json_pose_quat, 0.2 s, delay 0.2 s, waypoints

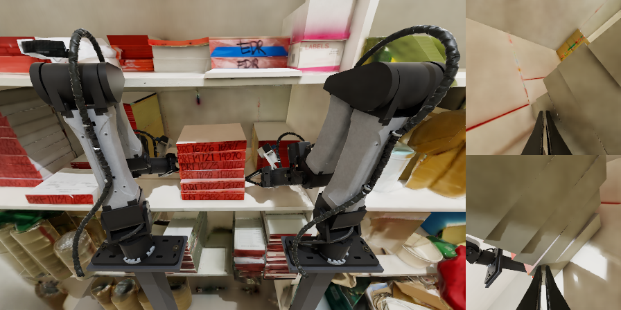R 225 -51 65, 33 89 -33, 65 -46 -60, 8. L 325 198 59, 66 -65 -38, -37 -72 59, 6. Camera -249 2 430, 87 0 -49, 1 -100 0
{"right": {"position": [0.225, -0.051, 0.065], "rotation": [0.471, -0.787, -0.215, -0.336], "gripper": 0.008}, "left": {"position": [0.325, 0.198, 0.059], "rotation": [0.372, 0.831, -0.038, 0.411], "gripper": 0.006}}

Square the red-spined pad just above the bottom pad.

{"right": {"position": [0.239, -0.049, 0.067], "rotation": [0.462, -0.786, -0.217, -0.348]}, "left": {"position": [0.323, 0.166, 0.069], "rotation": [0.417, 0.813, -0.090, 0.397], "gripper": 0.007}}
